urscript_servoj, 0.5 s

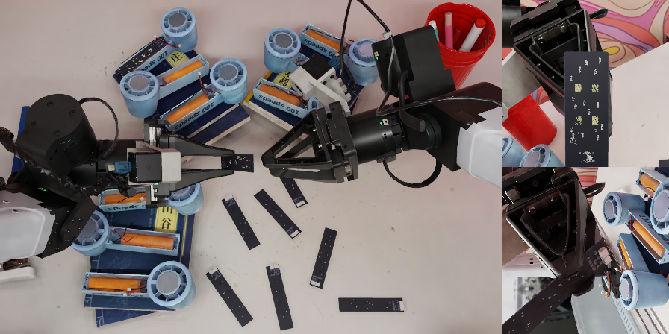R joints 21 89 60 -28 -72 28, 251 -42 207, -17 95 -26, 14 -24 -96, 38. L joints -25 91 33 55 64 32, 257 21 199, 1 -100 -2, -87 0 -49, 18. Camera -2 -3 711, 44 -2 -90, -2 -100 1
servoj([0.3651, 1.5519, 1.0405, -0.4932, -1.2502, 0.4883]) # right
rq_move(150) # right
servoj([-0.4320, 1.5935, 0.5781, 0.9660, 1.1253, 0.5573]) # left
rq_move(204) # left

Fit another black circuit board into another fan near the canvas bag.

servoj([0.4055, 1.6023, 1.1955, -0.9079, -0.9108, 0.1478]) # right
rq_move(146) # right
servoj([-0.3413, 1.5187, 0.9685, -0.1644, 1.0407, 0.7948]) # left
rq_move(255) # left
